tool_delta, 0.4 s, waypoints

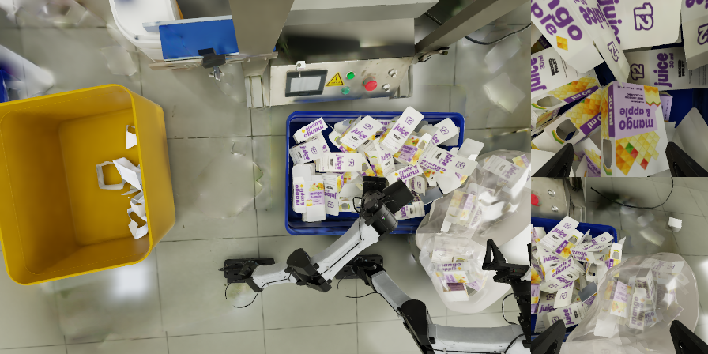R 681 648 -256, 17 64 75, 98 -20 -6, 95. L 422 910 -151, 34 93 11, 0 11 -99, 84. Camera 1063, 6 99 -11, 100 -6 0

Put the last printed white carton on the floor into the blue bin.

R500500500500500500500 L509500404510513502501
